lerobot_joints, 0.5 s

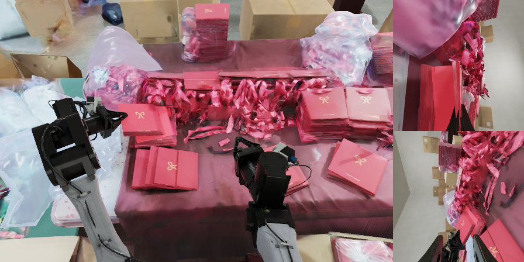R joints -7 46 14 19 -16 79, 310 -136 189, 97 14 -22, -20 -15 -97, 38. L joints 26 139 97 -8 71 -30, 541 222 87, 59 -77 -25, 0 -31 95, 3. Camera -114 1 749, 65 -3 -76, -5 -100 0
{"right_j1.pos": -7.2, "right_j2.pos": 46.0, "right_j3.pos": 14.1, "right_j4.pos": 18.8, "right_j5.pos": -15.5, "right_j6.pos": 79.3, "right_grip.pos": 41, "left_j1.pos": 25.5, "left_j2.pos": 138.9, "left_j3.pos": 97.0, "left_j4.pos": -8.4, "left_j5.pos": 71.4, "left_j6.pos": -30.1, "left_grip.pos": 3}

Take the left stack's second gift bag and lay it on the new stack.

{"right_j1.pos": 3.7, "right_j2.pos": 60.1, "right_j3.pos": 15.8, "right_j4.pos": 30.0, "right_j5.pos": -1.3, "right_j6.pos": 83.1, "right_grip.pos": 42, "left_j1.pos": 23.2, "left_j2.pos": 128.2, "left_j3.pos": 89.8, "left_j4.pos": -7.2, "left_j5.pos": 70.2, "left_j6.pos": -39.2, "left_grip.pos": 0}
